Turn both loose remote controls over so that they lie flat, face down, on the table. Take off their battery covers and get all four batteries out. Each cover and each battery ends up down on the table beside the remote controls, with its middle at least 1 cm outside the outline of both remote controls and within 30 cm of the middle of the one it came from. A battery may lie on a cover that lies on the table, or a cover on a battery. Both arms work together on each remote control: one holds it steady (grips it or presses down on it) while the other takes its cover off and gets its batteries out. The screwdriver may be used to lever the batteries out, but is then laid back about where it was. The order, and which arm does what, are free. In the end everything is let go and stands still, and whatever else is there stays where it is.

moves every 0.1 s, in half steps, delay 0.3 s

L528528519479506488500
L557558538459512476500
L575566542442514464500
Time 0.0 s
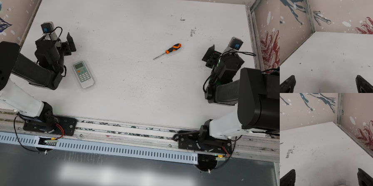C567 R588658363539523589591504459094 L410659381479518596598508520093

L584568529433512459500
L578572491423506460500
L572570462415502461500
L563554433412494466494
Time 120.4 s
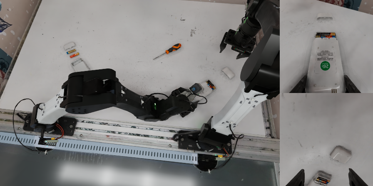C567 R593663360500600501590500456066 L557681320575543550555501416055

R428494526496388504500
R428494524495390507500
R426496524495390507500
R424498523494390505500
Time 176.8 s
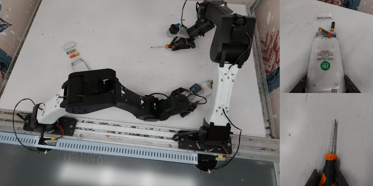C567 R537681382434574489481498598028 L557681320576543549554501416055

R529506493514468444500
R532508494516468444500
R534508494516468444500
R536508496518470444500
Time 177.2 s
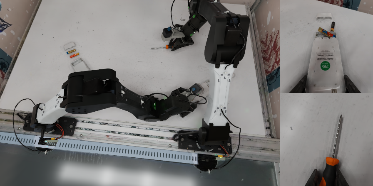C567 R536682381452587485466497594028 L557681320576543549554501416055

R540508497520470443500
R540508499513480456500
R540506501506490467500
R538506500501496476500
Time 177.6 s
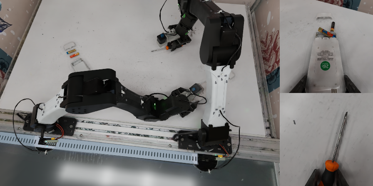C567 R535682381472595488450496586028 L557681320576543549554501416055

R536506500500500480500
R536506500500500482500
R536506500500500482500
R536506500500500482500
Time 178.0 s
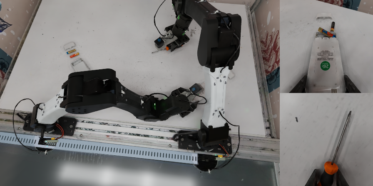C567 R535682380482598491443497582028 L557681320576543549554501416055

R536506500500500482500
R536506500500500482500
R536506500500500482500
R536506500500500482500
R536506500500500482500
R536506500500502482500
R524504497500502486500
R513502494501504488500
R507502493499504490500
R503500494499506492500
R503500494497506492500
R503500488499508490495
R502500482498510486495
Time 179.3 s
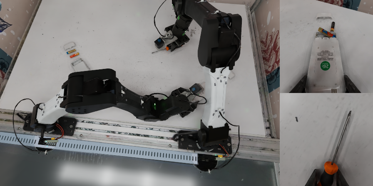C567 R535682380482598492443496582028 L557681320576543549554501416055

R500502478498512484494
R497502476496512484494
R497500476493510489494
R496500478493508493495
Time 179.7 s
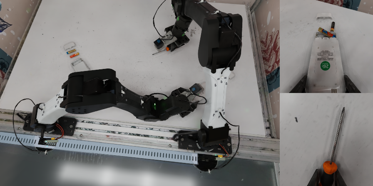C567 R535682380484599494445497584023 L557681320576543549554501416055

R496500478491504495495
R498500478491504495500
R498500478491502495507
R496500478491502495500
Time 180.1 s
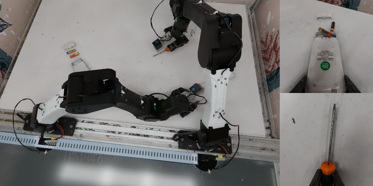C567 R535683380488599496448497585019 L557681320576543549554501416055

R496500478491502495500
R498500478491502495500
R498500478491502495500
R498500478491502495500
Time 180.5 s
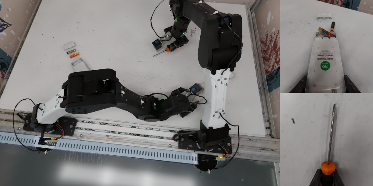C567 R535683380488599496449497586019 L557681320576543549554501416055

R498500478491502495500
R496500478492502497500
R498500478492502497500
R498500478492500497500
R498500478492500499500
R498500478490500499500
R499500490496500500500
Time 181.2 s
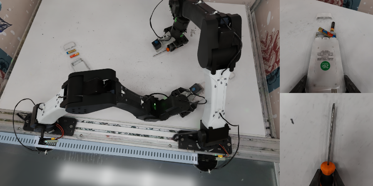C567 R535683380489599496450498586019 L557681320576543549554501416055

R498500502500498500500
R498500502500498500521
R498500500500498500521
R502500498498500500513
R505500493
